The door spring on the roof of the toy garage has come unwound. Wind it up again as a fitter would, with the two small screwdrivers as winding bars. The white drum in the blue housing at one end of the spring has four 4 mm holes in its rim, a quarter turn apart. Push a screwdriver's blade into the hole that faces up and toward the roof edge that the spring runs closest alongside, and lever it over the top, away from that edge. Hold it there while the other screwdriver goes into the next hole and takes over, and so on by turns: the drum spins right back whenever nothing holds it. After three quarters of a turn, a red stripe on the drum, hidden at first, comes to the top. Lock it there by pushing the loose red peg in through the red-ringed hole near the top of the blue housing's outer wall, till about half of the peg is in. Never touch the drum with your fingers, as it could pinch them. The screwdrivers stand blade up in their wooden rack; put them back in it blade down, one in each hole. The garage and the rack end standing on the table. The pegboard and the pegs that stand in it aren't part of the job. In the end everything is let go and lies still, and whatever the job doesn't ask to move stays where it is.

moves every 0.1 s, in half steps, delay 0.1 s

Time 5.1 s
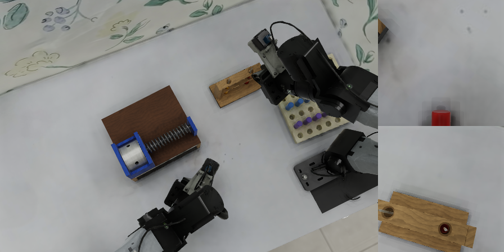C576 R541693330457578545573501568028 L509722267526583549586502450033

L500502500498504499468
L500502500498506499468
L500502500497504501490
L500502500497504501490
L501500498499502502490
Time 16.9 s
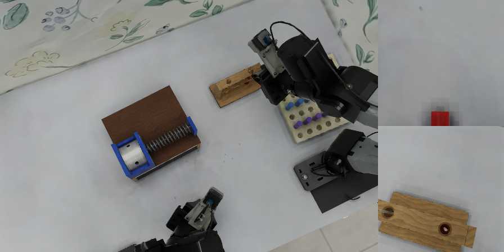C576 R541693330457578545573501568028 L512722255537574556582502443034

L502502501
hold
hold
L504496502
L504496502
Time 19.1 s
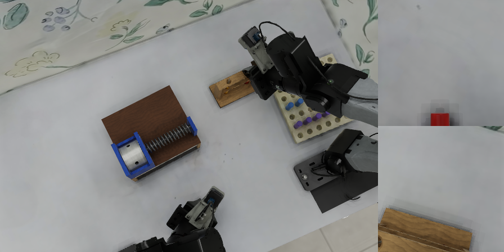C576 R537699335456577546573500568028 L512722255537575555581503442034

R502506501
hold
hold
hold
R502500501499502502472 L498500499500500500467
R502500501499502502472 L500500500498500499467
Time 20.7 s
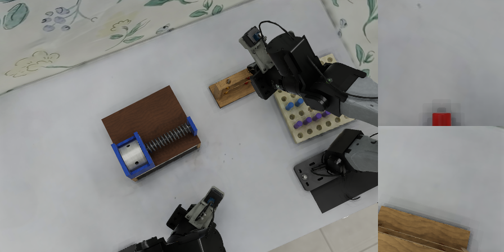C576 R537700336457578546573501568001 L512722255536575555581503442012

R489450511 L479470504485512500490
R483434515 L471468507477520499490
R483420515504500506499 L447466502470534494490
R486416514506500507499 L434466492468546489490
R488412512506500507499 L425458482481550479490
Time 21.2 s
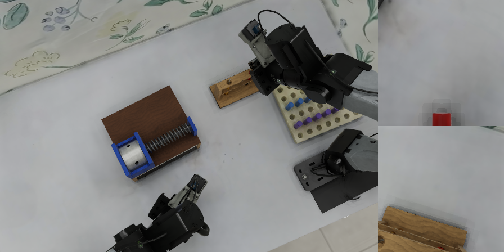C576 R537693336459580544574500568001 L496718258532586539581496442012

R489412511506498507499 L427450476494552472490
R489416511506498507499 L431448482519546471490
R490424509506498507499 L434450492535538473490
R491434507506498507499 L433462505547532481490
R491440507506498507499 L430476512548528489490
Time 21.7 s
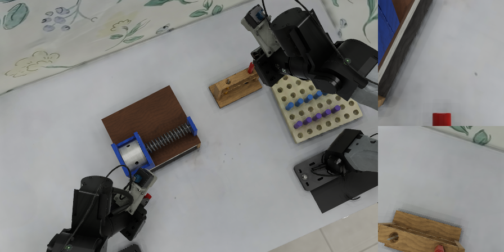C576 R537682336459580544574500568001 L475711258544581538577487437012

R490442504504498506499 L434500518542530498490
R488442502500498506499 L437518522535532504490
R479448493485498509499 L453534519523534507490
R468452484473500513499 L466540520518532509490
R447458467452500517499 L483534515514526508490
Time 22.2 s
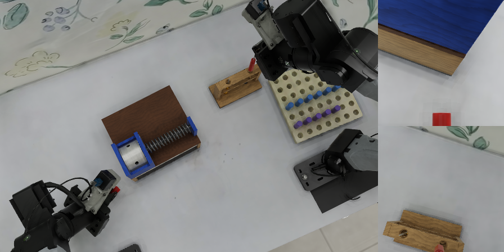C576 R536675335459582541574504568001 L458715262547576545573496432012

R430462454438502520499 L494528510511520505490
R409466438424504522499 L502522505508512501490
R399468426415504523499 L507524499505508498490
R389468413408502523499 L511518494504504495490
R387468408405502521499 L516516487499504493490
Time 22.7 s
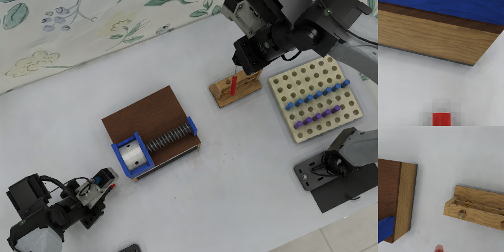C576 R524673327457590502576535555001 L454720265547576545567503425012

R387466406404502519499 L516512487499502493490
R390464405403502514499 L515510489499502493490
R394460406405502510499 L515510489500502494521
R397456410406500509499 L515510489500502494521
R411454422417500507499 L513506490500502494516
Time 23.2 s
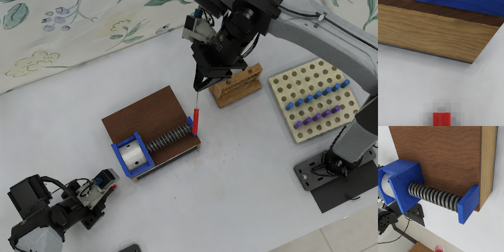C576 R502672310454572448577561518001 L455722264548576544566502425032

R424454432428500507499 L509500495
R445456449447500508499 L498488490
R461460462460500507499 L489478485
R477464477475498509499 L481458483506504502500
R485470485484498508499 L471438497517508511500
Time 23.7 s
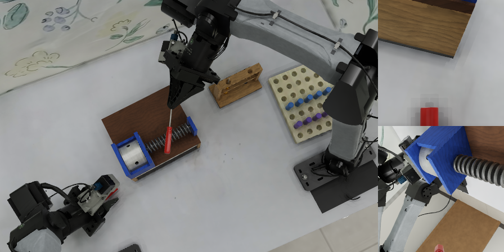C576 R492670302453553429577563496001 L456720259552575541567493426032

R488476488491498507499 L482420517539520527500
R489478491495498507499 L501412529553528539500
R490480492495498507499 L523408533566536545500
R490480492497496507499 L540406534568540545500
R492486492498496506499 L552404530569542542500
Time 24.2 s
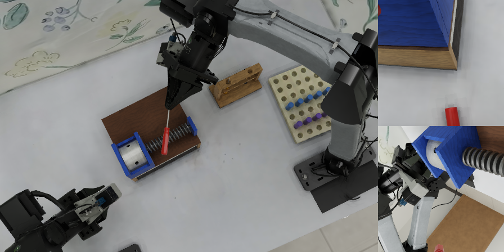C576 R491668301452550427576565494001 L457706262544569557550534420032

R495492496 L557404526568540539500
L560406518567538536500
L560410512564534533500
L557418508562530532505
L552428506563526530505
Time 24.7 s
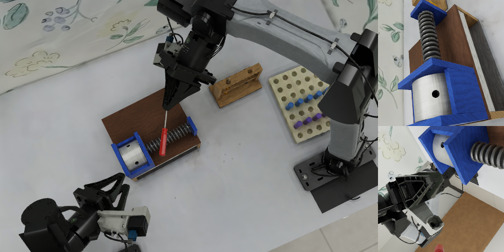C576 R490667301453548426575565494001 L469687268550547573511580441033

L551438508562522528500
L551444508562520528500
L548450515558514526500
L543454522555508525500
L531470526541500521500
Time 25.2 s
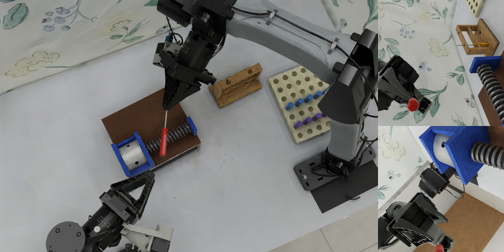C576 R490667301453548426575566495001 L486669269565515574486599492036

L520486530529494519500
L506498537516490513500
L498502542509488510500
L495506548501490507500
L496504552500490504500
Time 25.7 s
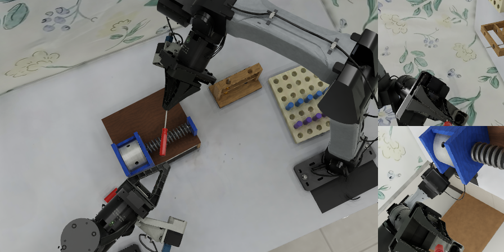C576 R490667301453548426575566495001 L490667274566510574478597506036

L494500552499492502500
L495494543500494500500
L496486526
L496478514505496498500
L497470507508496497500
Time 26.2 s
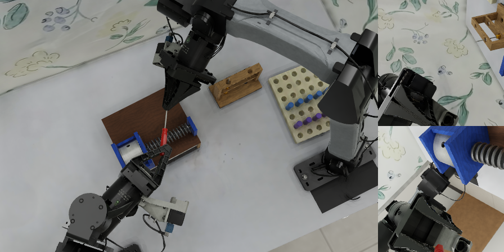C576 R490667301453548426575566495001 L490671282564514575476597502036

L495470507506496496500
L495474507505496498500
L495474507505496498500
L496474505505496498500
L496480505503496497500
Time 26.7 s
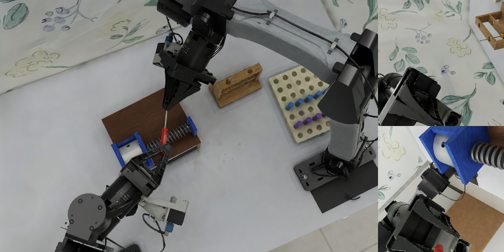C576 R490667301453548426575566495001 L490669282564513575476597504036

L496488505
L497494503
L497496503
hold
hold
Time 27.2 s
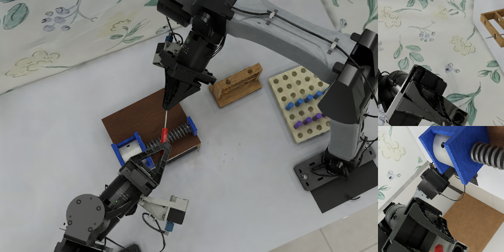C576 R490667301453548426575566495001 L490667283564511576477597505036

hold
L494498498
L491498496502502501500
L493500497
L500504494
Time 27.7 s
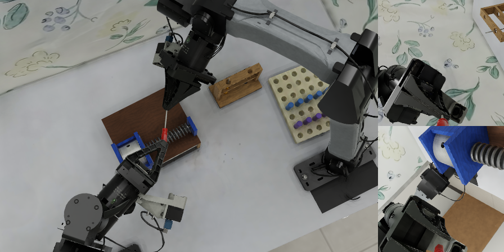C576 R490667301453548426575566495001 L488667284562511578477597504036

L508504492499508502500
L508504492499506502500
L508504492499506502500
L508504492499506502500
L507502494
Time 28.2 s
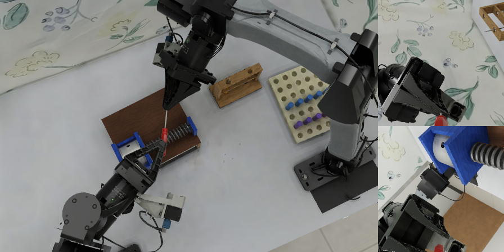C576 R490667301453548426575566495001 L488668284562512577477597504036

L504502495
L503500497
hold
hold
hold
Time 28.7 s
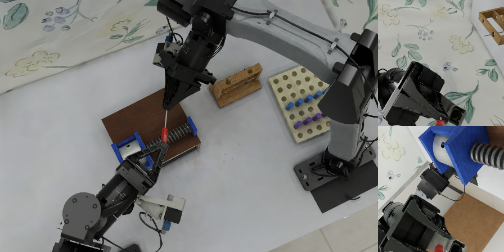C576 R490667301453548426575566495001 L489668283564512576477597504036

L500500500500500500464
L500500500500500500464
L500500500500500500488
L500500500500500500495
L500500500500500500495
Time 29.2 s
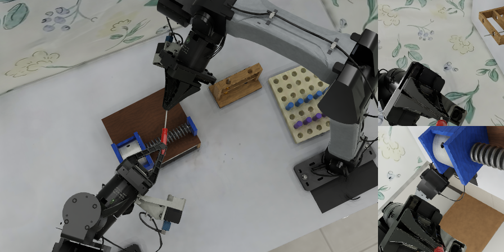C576 R490667301453549427575566495001 L489668283564512576476597505006

L500500500500500500495
hold
hold
hold
hold
R500500500499502502527
R501500498497502501527
R503500499498500499517
R503500497
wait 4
R504500512 L493500495497498503495
R505500526 L488502493494494504495
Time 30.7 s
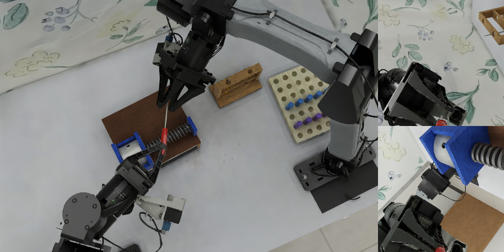C576 R491667300453548426576565494027 L489668283564513576476597504006

R501502539512498514500 L472496499484486508495
R496502552526496526500 L455492509475478513495
R501498550542490539500 L452490500463472517495
R503498545556486547500 L459492483453470519495
R515492537567484552500 L479500463443476522495
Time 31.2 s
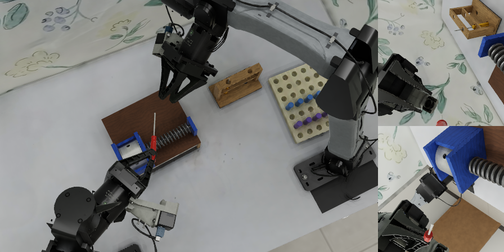C576 R490668306450550429568573503027 L483669279555536575469593479006

R524478531574484552500 L490504450438478524495
R530466527578484552500 L492508458437476526495
R530466527581484551500 L487512469438472529495
R531468524580486546500 L491518475452468528495
R529470523581486544500 L499524471463468526495
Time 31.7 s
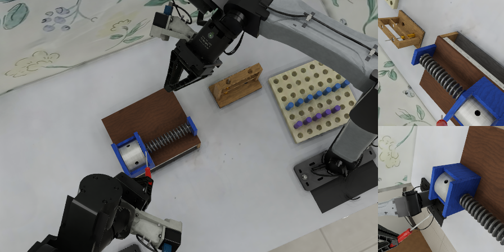C576 R493665311437557447537582544027 L482671265538578550455563437006

R531466519583486541500 L496528483482472518495
R531464515585488540500 L493528501493474512495
R528464511586488538500 L490520509500480506495
R527466509587488536500 L491520505500486506495
R521472502588486534505 L494520504498492506495
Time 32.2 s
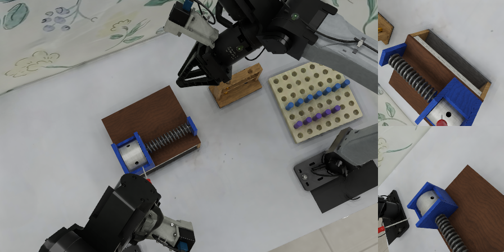C576 R498658313422556472507552585027 L482674261525586544457551425006

R516476498587484532505 L495520502498494506495
R512480498587484532500 L495520502498494506495
R509482499587486532500 L497520503498496506495
R508484497587488532500 L497518501
R507484494587490532500 L497514501
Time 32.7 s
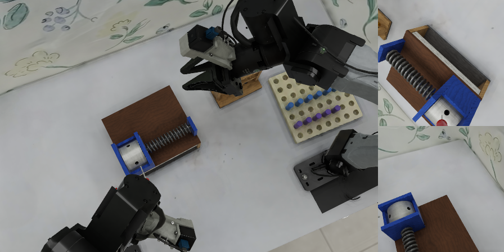C576 R499655311412546487489506599031 L482675262523587544458550424006

R509484495587492532500 L500508500
R509486495587494532500
R511486494584496533500
R515486491584498533500
R520486489584502533500
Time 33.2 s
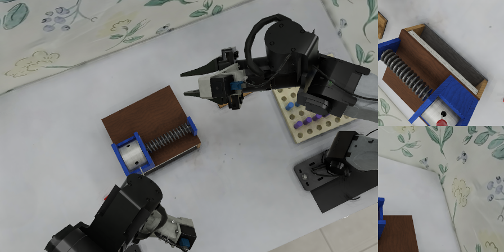C576 R499651308403525498485451586031 L482676262521587544458549423006

R523484486583504534500
R528484484583508534500
R531484483581510534500
R536484480581512534505
R539482479581514536505
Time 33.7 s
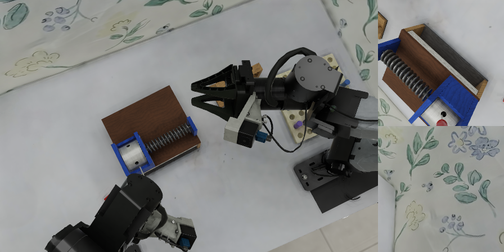C576 R504648301400494500505410543034 L482676262521587544458549423006

R538482477581516536500
R537482474579518535500
R531482476578522532500
R527482477576522531500
R523482481564524529500
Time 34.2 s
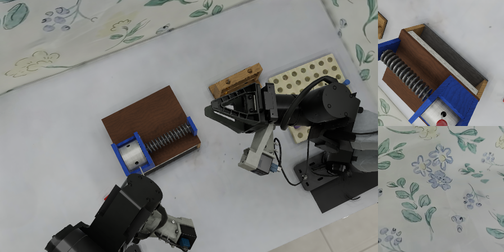C576 R511644294405471495530405497036 L482676262521587544458549423006

R518490488555522525500
R510498496539520516500
R506504500528518511500
R504500502517514507500
R501500507507512503500
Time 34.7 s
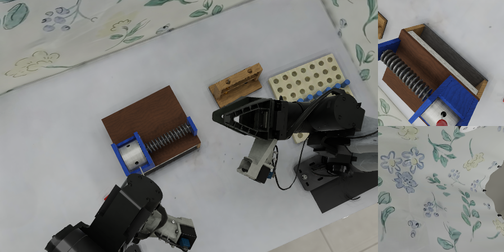C576 R514642289410459490542417464036 L482676262521587544458549423006

R500500511501510503500
R500500511498508504500
R500500511497508503500
R500500511496508500500
R500498511497506501500
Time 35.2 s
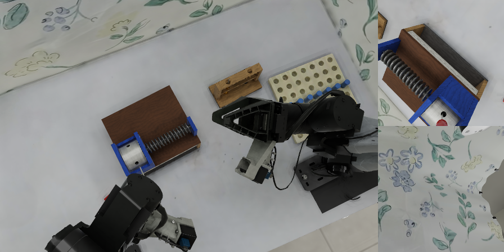C576 R514642289410458491542417462036 L482676262521587544458549423006

R503496508
R502496505
R503496503
R504498502
R502498501
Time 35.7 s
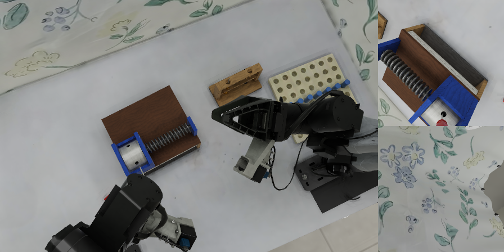C576 R514642290410458493541417462036 L482676262521587544458549423006

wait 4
L494504504
L491508507
L491510505
L491508507
L492508508499500502495
L493506506
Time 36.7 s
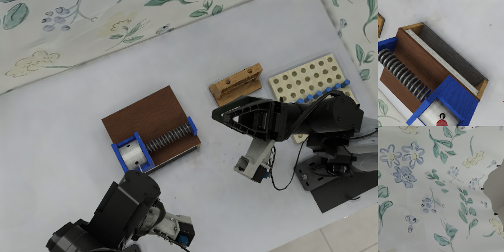C576 R514642290410458493542417462036 L481678263521587544458548423006

L495508507498500504495
L494510510498500504495
L492506508
L494504504
L495500502
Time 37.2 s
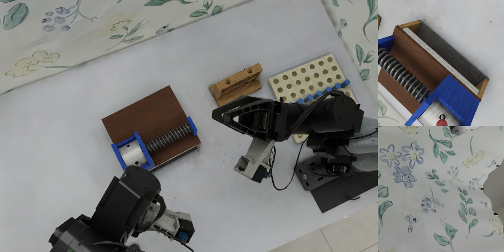C576 R514642290410458493542417462036 L480680264520588543456547423006

L495500502
L495500502
L495500502
hold
hold
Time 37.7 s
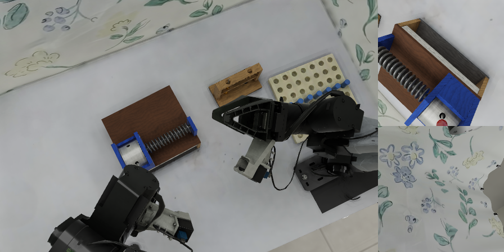C576 R514642290410458493542417462036 L480680264519588543456547423006

hold
hold
L499504502499502502495
L498506504498502504495
L500510506498502506495
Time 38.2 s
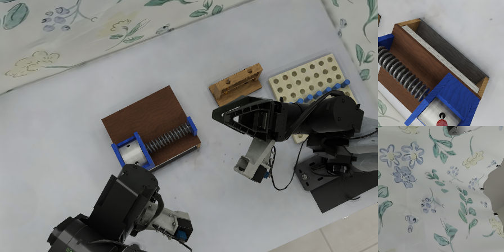C576 R514642290410458493542417462036 L480680264519588543456547423006

L499510508497502507495
L496510509498502506495
L495510511500502506495
L497506507
L498504504
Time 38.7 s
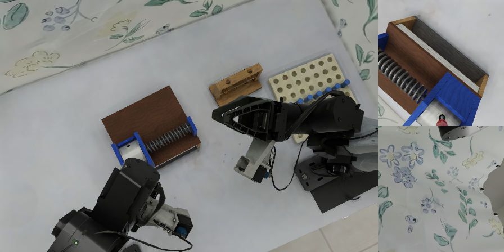C576 R514642290410458493542417462036 L479682266517590541453544423006

hold
hold
hold
hold
L495508507
L494512510501502498495
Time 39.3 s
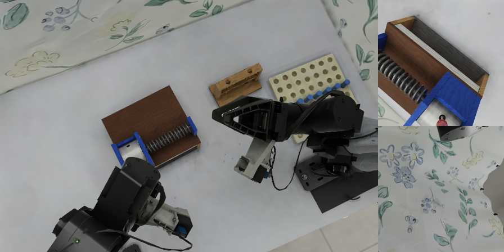C576 R514642290410458493542417462036 L479682266517590541453544423006

L491516511
L492514510502506496495
L494508504501506498495
L497506501
L499506502
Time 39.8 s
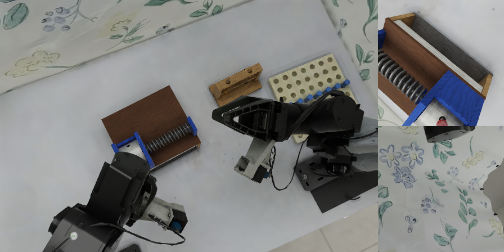C576 R514642290410458493542417462036 L478684268519589541453545424006

L499506502
L499504502499502502533
L499504502499502502533
L497504501500500500521
hold
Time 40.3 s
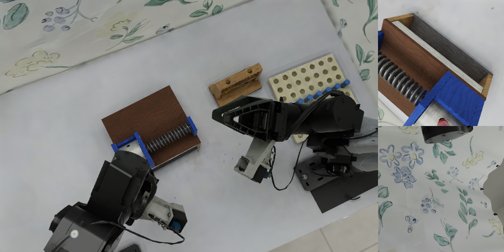C576 R514642290410458493542417462036 L477685268519589541452545424038

hold
L501496498
L500496500
L500496500
L501484492
L504472484
L508454480500498496500
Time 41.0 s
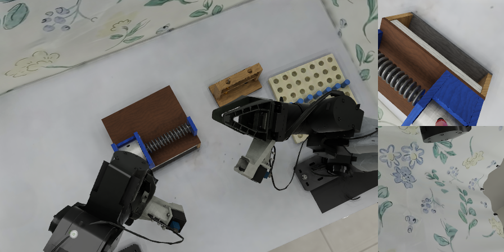C576 R514642290410458493542417462036 L477685268518590540452544424038

L515434485502496490500
L530432510501484472500
L545442532494474456500
L555470562484464439495
L556492584475458429495
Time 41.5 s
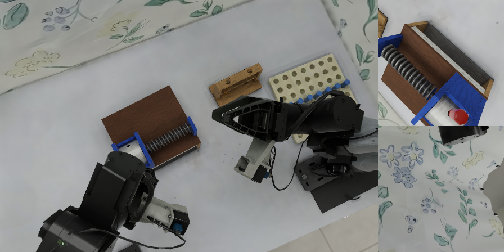C576 R514642290410458493542417462036 L482676270529586541467550420036

L552522599468460422495
L551544601465466416500
L556564599458472413500
L564568596454478414500
L584554595446480421500
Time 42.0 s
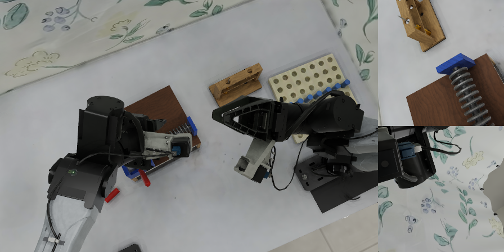C576 R514642290410458493542417462036 L489683295556570544510548413032

L596542592440480430500
R507504499497502501500 L609520593440478451500
R514508497497504503500 L615496598448474470500
R519516497495508502500 L609492586459474489500
R514528497494508500500 L590506574465470505500
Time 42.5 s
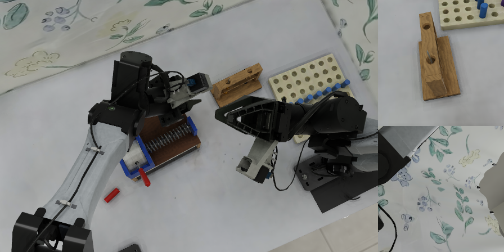C576 R516641289411455493544418462036 L510691318572561532534509406032

R508524501494508498500 L560520553476476510500
R502520505497508497500 L541524541489482506500
R500516504499506497500 L520520525494486504500
R497520503500504496500 L511510520497490503500
R497520503500504496500 L511500515499494502500
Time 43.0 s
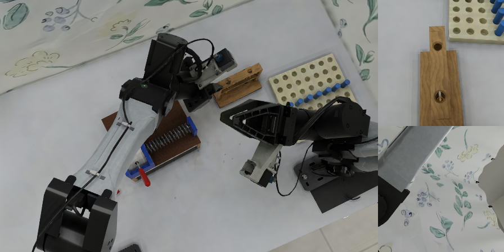C576 R518642289411454496544418463036 L517695323567567532542501409032

R497520503500504496500 L514498514
R497516503 L514498512
R497510501 L514500512
R496506500 L510502508
R497504501 L505502504
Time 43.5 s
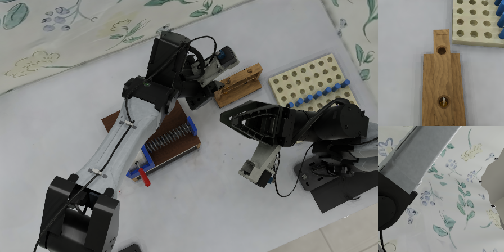C576 R518644289411455497542418462036 L519695324566568533543502410032

hold
hold
hold
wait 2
L507506503
L513512505
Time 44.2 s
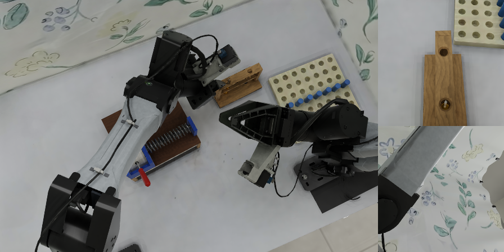C576 R517644289410455498542417462036 L519695325566568533543502410032

L520518508
L520520508
L515512506
L512510507
L511508509
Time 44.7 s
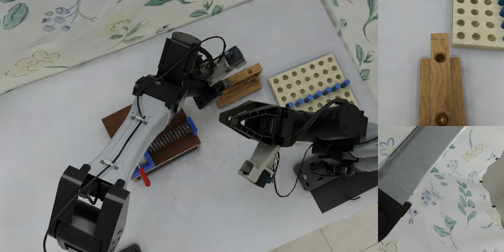C576 R517644289410456498542417462036 L523699326566568532543502410032

L512510507
L509510504
L508508506
L510508506
L512508507
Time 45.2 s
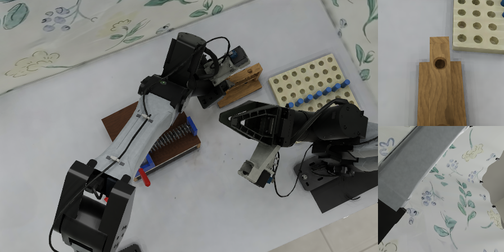C576 R517644289410456497542417462036 L525701327566568533543502410032

L507506503
L503502503
hold
L498498504
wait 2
L499500502500500500469
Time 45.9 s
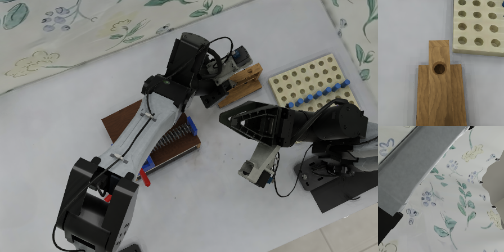C576 R517644289410456497542418462036 L526702327566568533543502410032

L499500502500500500469
L499500502500500500491
hold
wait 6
L500488500
L502476501
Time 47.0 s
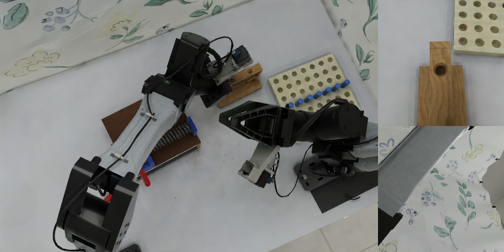C576 R517644289410456497542417462036 L526701328566568533543502410001

L503462503
L503452503
L501442503
L502434501
L500428500
